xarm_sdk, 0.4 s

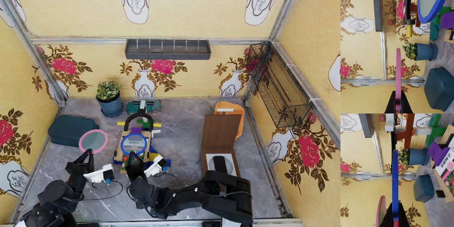R 231 67 220, 95 31 -1, 0 -1 -100, 6. L 219 217 265, 99 -13 0, 0 0 -100, 6. Camera -133 -62 902, 64 -2 -76, -2 -100 1
right.set_servo_cartesian([231.2, 66.6, 220.2, -90.5, -0.6, -71.9])
right.set_gripper_position(53)
left.set_servo_cartesian([218.8, 216.5, 264.7, -90.0, 0.1, -97.7])
left.set_gripper_position(54)

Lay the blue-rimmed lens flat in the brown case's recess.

right.set_servo_cartesian([220.1, 57.6, 226.1, -89.8, 0.2, -73.2])
right.set_gripper_position(0)
left.set_servo_cartesian([218.7, 216.4, 264.7, -90.0, 0.0, -97.8])
left.set_gripper_position(0)
